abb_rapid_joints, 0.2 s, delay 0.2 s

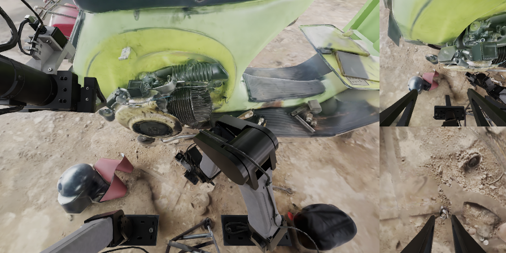R joints 39 128 34 24 -5 -16, 218 -5 40, 18 28 -94, 82 -57 -1, 32. L joints 12 76 99 -84 6 11, 272 256 505, 48 1 -88, 0 -100 -1, 92. Camera 61 7 747, 51 -1 -86, 0 -100 1
T_ROB_R: MoveAbsJ [39.3,128.3,33.9,23.8,-5.4,-15.5], vmax, fine, tool0;
T_ROB_R: g_MoveTo 32.3;
T_ROB_L: MoveAbsJ [12.4,75.6,98.7,-83.9,5.7,10.8], vmax, fine, tool0;
T_ROB_L: g_MoveTo 92.0;

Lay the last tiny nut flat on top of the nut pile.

T_ROB_R: MoveAbsJ [37.8,117.9,28.9,19.6,-5.5,-16.3], vmax, fine, tool0;
T_ROB_R: g_MoveTo 33.4;
